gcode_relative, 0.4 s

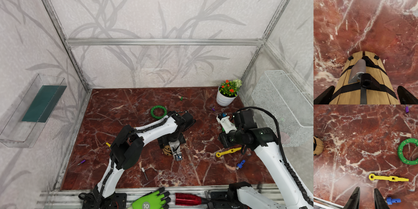R 234 -260 183, 43 13 -89, 34 -94 2, 20. L 253 -18 69, 2 4 -100, -25 97 3, 92. Camera -124 66 885, 63 -1 -78, -1 -100 1

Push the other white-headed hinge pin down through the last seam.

T1 G91 G1 X0.0 Y0.0 Z0.0 A0.0 B0.0 C0.0 S20.1
T2 G91 G1 X1.0 Y-1.0 Z44.8 A-0.2 B-0.1 C0.0 S93.0
